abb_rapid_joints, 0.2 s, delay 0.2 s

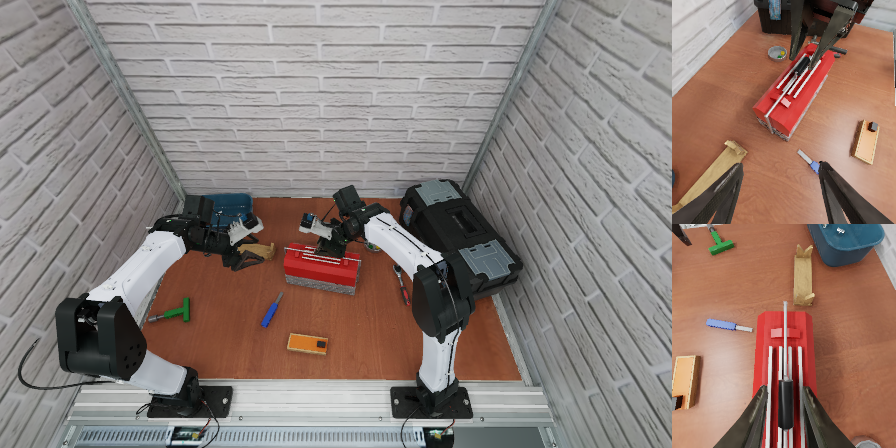R joints 28 108 93 -46 -28 -44, 370 -14 175, 14 62 -77, 98 -19 3, 33. L joints -5 88 72 -48 42 53, 341 160 204, 26 -69 -67, -94 -35 0, 64. Camera -123 -59 886, 64 0 -77, 0 -100 1
T_ROB_R: MoveAbsJ [28.5,108.4,93.1,-45.9,-28.1,-44.1], vmax, fine, tool0;
T_ROB_R: g_MoveTo 33.2;
T_ROB_L: MoveAbsJ [-5.5,88.2,72.4,-48.3,41.7,52.6], vmax, fine, tool0;
T_ROB_L: g_MoveTo 64.0;

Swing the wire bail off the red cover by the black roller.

T_ROB_R: MoveAbsJ [27.8,110.1,92.5,-45.8,-28.2,-44.3], vmax, fine, tool0;
T_ROB_R: g_MoveTo 32.1;
T_ROB_L: g_MoveTo 63.1;
